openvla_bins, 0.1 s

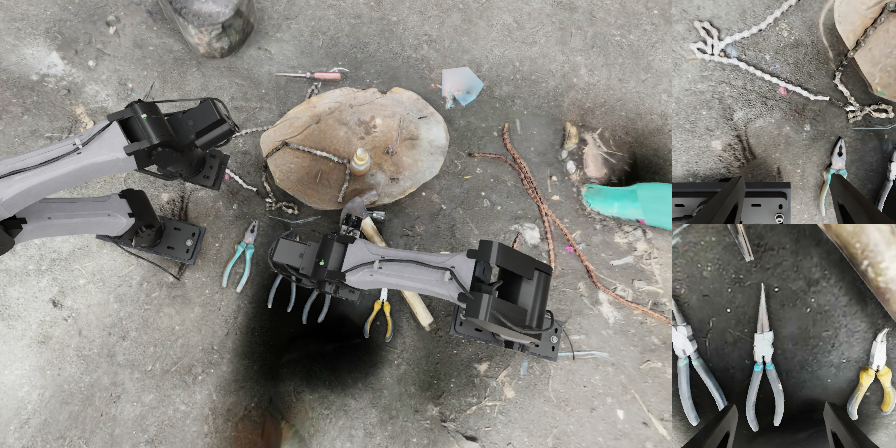R -1 107 930, 1 20 98, 95 30 -7, 65. L -250 -99 915, 3 10 99, 97 25 -6, 63. Camera 979, 0 -22 -98

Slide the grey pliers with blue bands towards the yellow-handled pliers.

126 128 132 127 129 129 182 128 128 128 128 128 128 178
